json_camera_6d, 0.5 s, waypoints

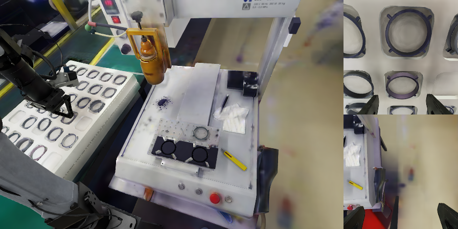R 359 -5 187, 28 13 95, 94 17 -30, 92. L -353 -6 545, 16 60 79, 90 23 -36, 60. Camera 522, -15 -58 -80
{"right": {"position": [0.359, -0.005, 0.187], "rotation": [0.197, -0.978, 0.070, 0.938, 0.167, -0.303], "gripper": 0.092}, "left": {"position": [-0.353, -0.006, 0.545], "rotation": [0.399, -0.767, 0.503, 0.903, 0.234, -0.359], "gripper": 0.060}}

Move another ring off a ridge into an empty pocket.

{"right": {"position": [0.359, -0.005, 0.187], "rotation": [0.197, -0.978, 0.069, 0.938, 0.167, -0.303], "gripper": 0.092}, "left": {"position": [-0.287, -0.052, 0.537], "rotation": [0.423, -0.762, 0.489, 0.893, 0.261, -0.367], "gripper": 0.061}}
